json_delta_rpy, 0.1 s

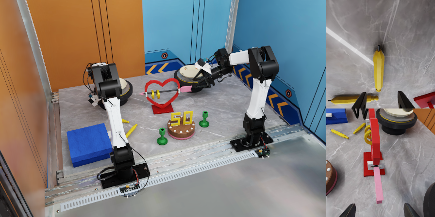R 356 -166 154, 26 83 -49, 96 -27 6, 60. L 378 272 62, -8 -26 -96, 78 -62 10, 41. Camera -760 404 920, 75 -26 -60, -33 -94 0

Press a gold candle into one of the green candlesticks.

{"right": {"grip": 0.63}, "left": {"position": {"x": -1.9, "y": -2.6, "z": -8.0}, "rotation": {"roll": 0.0, "pitch": 1.3, "yaw": -0.1}, "grip": 0.42}}
